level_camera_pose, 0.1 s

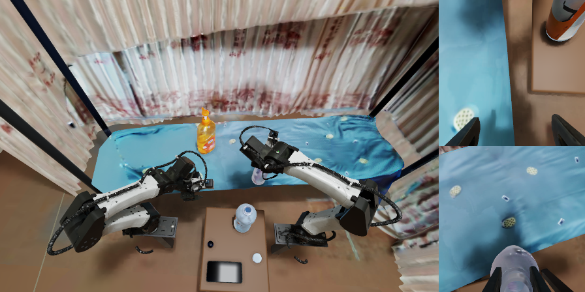R 200 735 428, 19 80 57, 96 -2 -29, 27. L -66 868 355, 54 82 17, 1 20 -98, 69. Camera 1385, 2 83 55, 100 -2 0
R550684357519580557596498471027 L484717339554582517501520402069

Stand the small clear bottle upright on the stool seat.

R544680353520577561596498471000 L486708347564573523511522403070
